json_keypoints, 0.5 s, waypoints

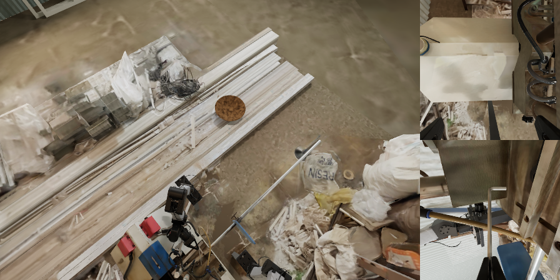R 179 4 102, -10 94 -33, -4 -34 -94, 4. L 268 350 366, 46 -2 -89, 1 -100 3, 95. Camera 77 8 1524, -27 -32 -91, -76 65 0
{"right": {"points": [191.0, -108.2, 141.8, 179.6, 8.5, 113.3, 178.6, 0.2, 90.3]}, "left": {"points": [213.0, 353.2, 472.0, 268.5, 293.0, 367.3, 268.0, 407.5, 363.8]}}

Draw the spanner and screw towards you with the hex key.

{"right": {"points": [222.9, -111.1, 143.0, 236.1, 4.6, 112.1, 233.3, -1.9, 93.4]}, "left": {"points": [213.0, 353.3, 472.1, 268.6, 293.0, 367.4, 268.0, 407.6, 363.9]}}
